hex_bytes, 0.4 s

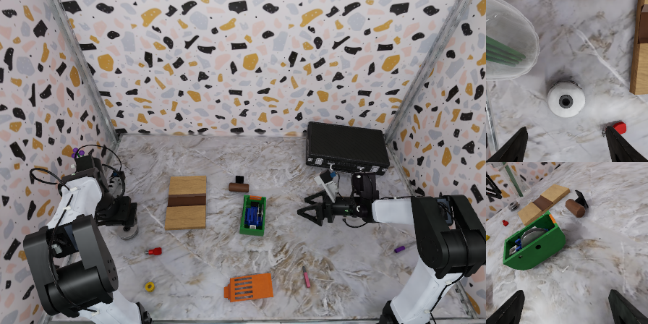R 220 763 500, -87 41 28, 45 40 79, 84. L -339 757 430, 1 97 24, 100 -1 3, 81. Camera 848, 2 75 66, 100 -3 0

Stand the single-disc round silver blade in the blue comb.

8008008008008008002467C67FC9267D889C7E82A1
